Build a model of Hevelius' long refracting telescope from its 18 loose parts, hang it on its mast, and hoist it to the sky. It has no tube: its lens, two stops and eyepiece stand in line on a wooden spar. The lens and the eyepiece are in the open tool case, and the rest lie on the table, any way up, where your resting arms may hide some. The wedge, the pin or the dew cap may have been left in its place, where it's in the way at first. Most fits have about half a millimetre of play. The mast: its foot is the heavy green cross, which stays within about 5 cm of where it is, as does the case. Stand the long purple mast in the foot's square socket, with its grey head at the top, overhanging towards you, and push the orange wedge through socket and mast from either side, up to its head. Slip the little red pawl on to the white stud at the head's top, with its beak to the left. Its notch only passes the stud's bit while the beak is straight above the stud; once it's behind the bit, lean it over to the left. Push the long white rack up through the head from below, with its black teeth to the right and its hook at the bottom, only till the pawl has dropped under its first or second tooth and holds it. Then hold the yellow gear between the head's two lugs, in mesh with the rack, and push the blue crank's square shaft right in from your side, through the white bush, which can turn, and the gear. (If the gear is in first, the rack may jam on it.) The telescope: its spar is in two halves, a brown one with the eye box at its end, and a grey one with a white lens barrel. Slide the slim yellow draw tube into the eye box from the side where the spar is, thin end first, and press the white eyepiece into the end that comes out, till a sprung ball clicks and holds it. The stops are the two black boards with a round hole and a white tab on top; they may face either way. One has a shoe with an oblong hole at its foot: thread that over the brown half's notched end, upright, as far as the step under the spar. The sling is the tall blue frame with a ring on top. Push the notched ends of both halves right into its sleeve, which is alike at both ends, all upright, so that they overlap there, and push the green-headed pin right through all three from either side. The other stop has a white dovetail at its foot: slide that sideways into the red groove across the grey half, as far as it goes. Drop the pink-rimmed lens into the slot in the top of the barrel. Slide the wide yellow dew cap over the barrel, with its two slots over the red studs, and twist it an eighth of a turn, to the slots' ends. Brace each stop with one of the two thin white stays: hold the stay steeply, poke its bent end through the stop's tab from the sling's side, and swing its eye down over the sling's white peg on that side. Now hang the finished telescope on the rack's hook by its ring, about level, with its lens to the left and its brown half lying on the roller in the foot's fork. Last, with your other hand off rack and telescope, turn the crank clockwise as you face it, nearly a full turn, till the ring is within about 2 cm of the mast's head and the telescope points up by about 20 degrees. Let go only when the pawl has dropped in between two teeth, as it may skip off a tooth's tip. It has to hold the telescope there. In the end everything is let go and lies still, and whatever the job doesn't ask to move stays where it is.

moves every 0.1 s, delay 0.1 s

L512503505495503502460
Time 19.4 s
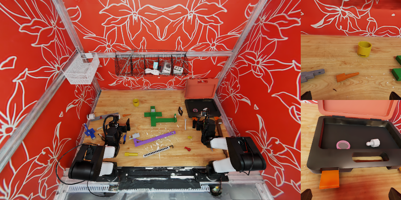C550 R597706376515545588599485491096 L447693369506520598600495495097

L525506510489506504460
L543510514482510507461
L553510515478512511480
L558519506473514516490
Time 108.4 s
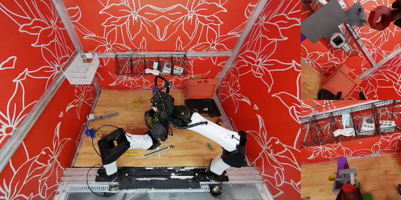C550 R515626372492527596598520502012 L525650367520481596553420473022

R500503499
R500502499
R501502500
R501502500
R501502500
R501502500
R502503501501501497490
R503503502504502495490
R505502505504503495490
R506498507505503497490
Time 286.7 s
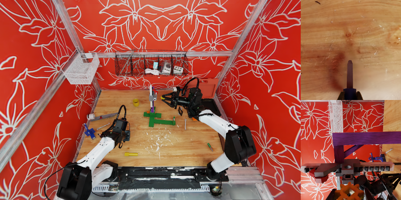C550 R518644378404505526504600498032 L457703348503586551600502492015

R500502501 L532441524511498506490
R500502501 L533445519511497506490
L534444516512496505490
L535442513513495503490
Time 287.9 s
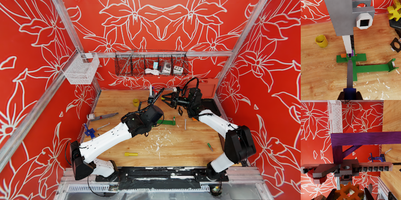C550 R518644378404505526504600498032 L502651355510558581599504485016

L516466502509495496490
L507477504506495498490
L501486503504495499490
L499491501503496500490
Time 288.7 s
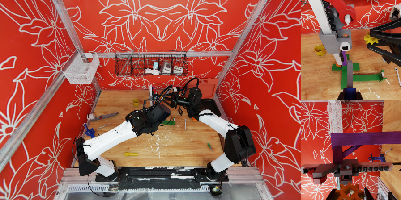C550 R518644378404505526504600498032 L506644356509552585599502488016

L499496500
L499498500
hold
hold
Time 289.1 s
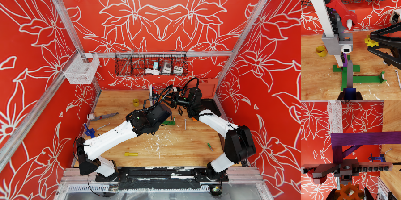C550 R518644378404505526504600498032 L506643356508551586599502490016

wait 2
R497500499
R495501498
R492501498500500501490
R489501498
R491501499
R492500499500500502490
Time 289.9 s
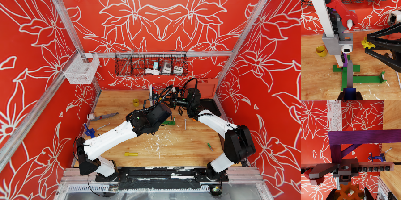C550 R515645377403505525505600497032 L506643356508551586599502490016

R492498500
R494498500
R493498500
R494497501
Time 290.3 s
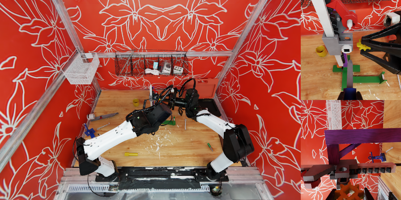C550 R513646377403505525504600497032 L506643356508551586599502490016

R495496501
R496495501
R498494501
R498493501
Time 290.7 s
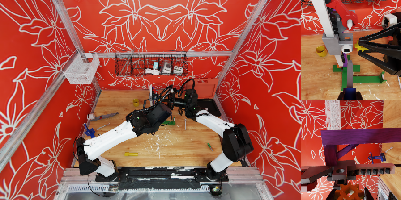C550 R513647377403505525504600497032 L506643356508551586599502490016

R498494500
R498493500
R498494500
R499495500
R500497500
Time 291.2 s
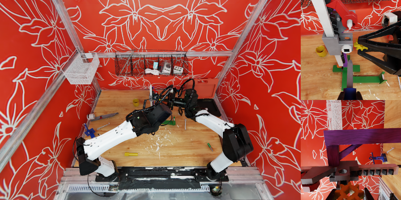C550 R512645377403504526503600498032 L506643356508551586599502490016

R500500500
hold
hold
R501500501
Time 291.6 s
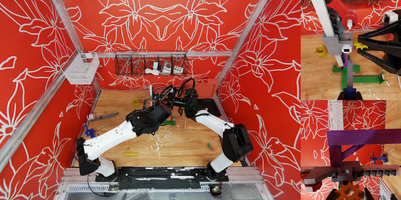C550 R512645377403503526503600498032 L506643356508551586599502490016

R502499501499500499490
R502499501
R502500501
R502503501
R502504501
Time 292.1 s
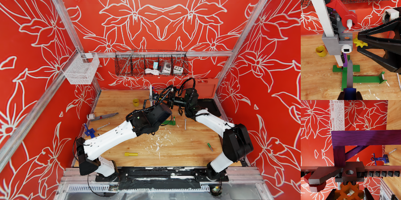C550 R512644377403503526502600499032 L506643356508551585599502490016

R502504500
R501502499
hold
hold
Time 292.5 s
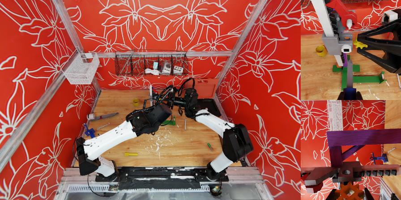C550 R512645377403504526504600496032 L506643356508551585599502490016

hold
hold
hold
R501497499
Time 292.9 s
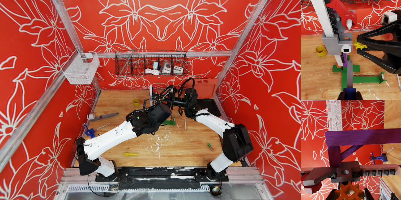C550 R512645377403505526504600496032 L506643356508551585599502490016

R501496499
R501496499
R501496499
R501497499
R501497499
R500497499
R500497499
R501497499
R501498499
R501498499
R500498499
R501498499
R501498500
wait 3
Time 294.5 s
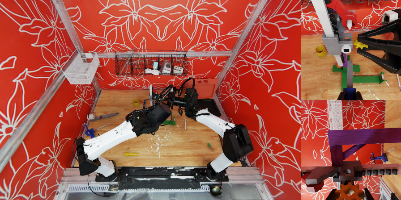C550 R512644377403504525504600497032 L506643356508551585599502490016

hold
R497501500
R494501499
R494501499
R494501500
R493501501
R494502501
R494503501
R495504501
R495505501
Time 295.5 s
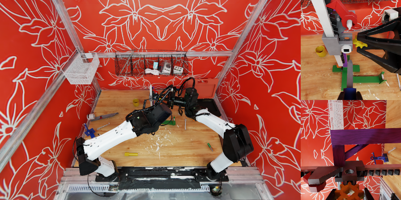C550 R512643377403504525503600498032 L506643356508551586599502490016

R495505501
R495505501
R495504501
R497504502
R498504502
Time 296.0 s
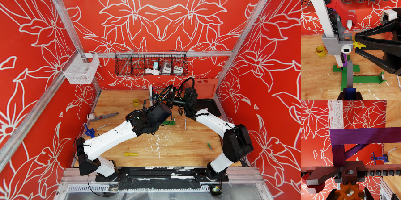C550 R511643377403504526503600498032 L506643356508551586599502490016

R499504502
R499504502
R499503501
hold
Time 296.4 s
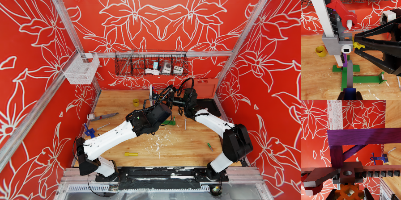C550 R510644377403505526504600497032 L506643356508551585599502490016

hold
hold
R497500500
R494500501499500501490
R491500501
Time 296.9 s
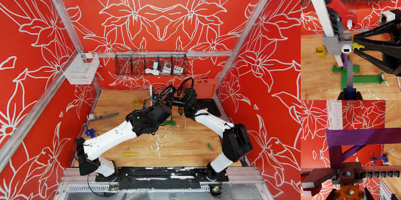C550 R510644377403504525504600497032 L506643356508551586599502490016

R491500502
R494498502
R494499502
R493498502
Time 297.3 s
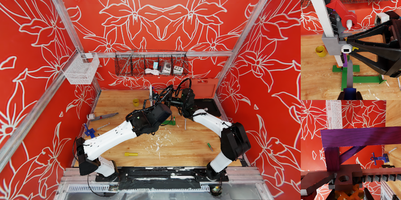C550 R507645377403504525503600496032 L506643356508551586599502490016

R494499501
R495499501
R495499501
R496499501
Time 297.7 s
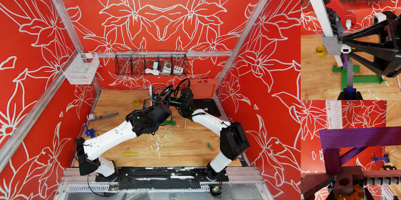C550 R506645377403504526503600496032 L506643356508551586599502490016

R496499501
R496499501
R496499501
R496499501
R496499501
R497499500
R498500500
hold
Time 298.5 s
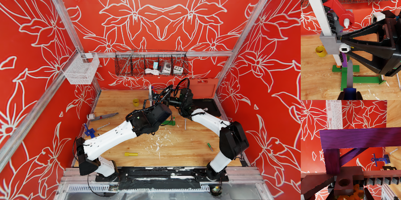C550 R505645378404504526503600496032 L506643356508551586599502490016

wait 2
R501498500
R503497501
R504495501
R504494501
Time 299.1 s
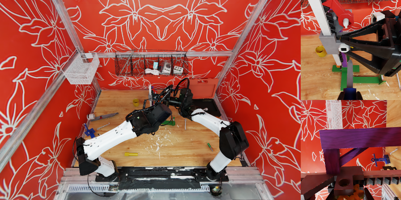C550 R505645378404504526503600496032 L506643356508551586599502490015

R504494501
R504494501
R504494501
R504494501
